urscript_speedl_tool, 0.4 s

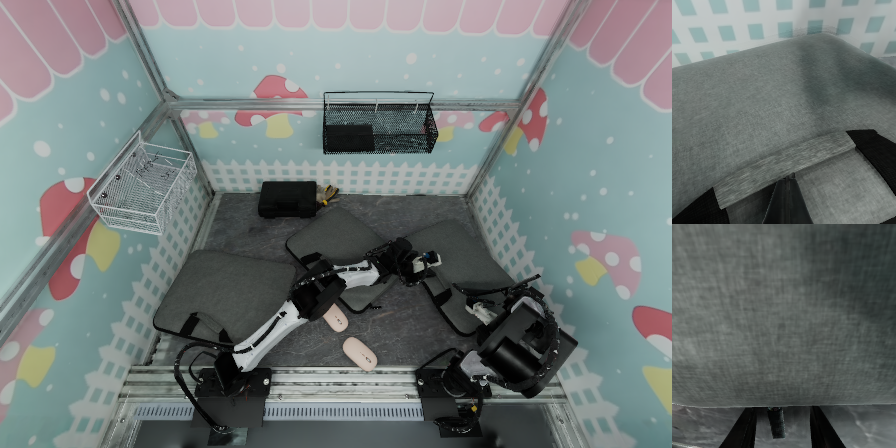R 479 882 259, 0 100 -1, 92 0 40, 33. L 349 854 468, 93 36 0, -2 6 -100, 0. Camera 896, 2 78 63, 100 -2 0

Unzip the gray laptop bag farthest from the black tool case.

speedl(in_tool([0.000, 0.000, 0.004, 0.02, 0.01, 0.00]), a=5) # right
rq_move(244) # right
speedl(in_tool([0.000, 0.000, 0.000, 0.00, 0.00, 0.00]), a=5) # left
rq_move(255) # left
